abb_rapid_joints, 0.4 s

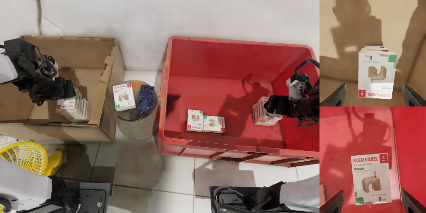R joints -32 108 50 -10 -8 -20, 330 -436 137, 40 -7 -91, -18 -98 -1, 84. L joints 19 104 59 -32 3 8, 342 373 178, 25 4 -97, 19 -98 1, 83. Camera 46 6 730, 43 1 -90, 3 -100 0
T_ROB_R: MoveAbsJ [-32.0,108.1,49.7,-9.7,-8.4,-19.5], vmax, fine, tool0;
T_ROB_R: g_MoveTo 83.9;
T_ROB_L: MoveAbsJ [19.4,104.0,59.4,-31.6,2.8,7.9], vmax, fine, tool0;
T_ROB_L: g_MoveTo 83.2;

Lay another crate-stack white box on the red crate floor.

T_ROB_R: MoveAbsJ [-32.1,110.4,49.4,-7.3,-9.0,-21.5], vmax, fine, tool0;
T_ROB_L: g_MoveTo 83.8;
